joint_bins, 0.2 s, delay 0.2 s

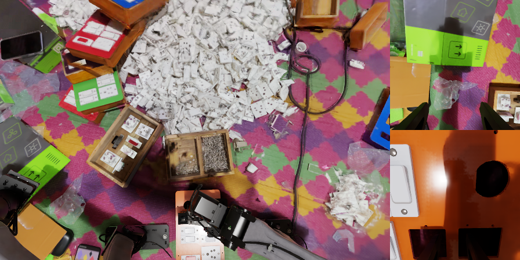R joints 60 63 25 -43 -8 -28, 55 -38 17, -6 20 -98, 100 0 -7, 34. L joints 58 73 70 -62 0 -1, 150 448 202, 21 36 -91, 86 -51 0, 65. Camera 149 7 769, 25 -1 -97, -4 -100 0

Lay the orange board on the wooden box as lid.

127 125 129 124 127 127 0 128 128 128 128 128 128 179
